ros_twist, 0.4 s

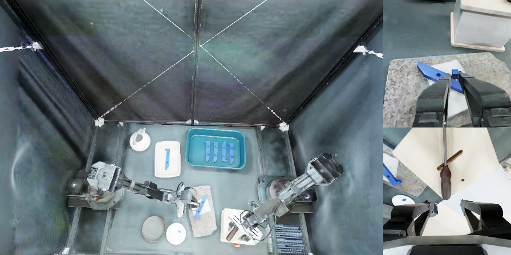R -204 -196 174, -27 24 -93, -67 -75 0, 46. L -71 -37 73, -11 -89 -45, -98 3 18, 8. Camera -219 19 1258, 45 -1 -89, 2 -100 2

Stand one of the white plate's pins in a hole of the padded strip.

right_twist: {linear: {x: 0.000, y: 0.000, z: 0.000}, angular: {x: 0.00, y: 0.00, z: 0.00}}
right_gripper: {position: 0.046}
left_twist: {linear: {x: 0.020, y: -0.017, z: -0.005}, angular: {x: -0.14, y: -0.18, z: -0.06}}
left_gripper: {position: 0.002}
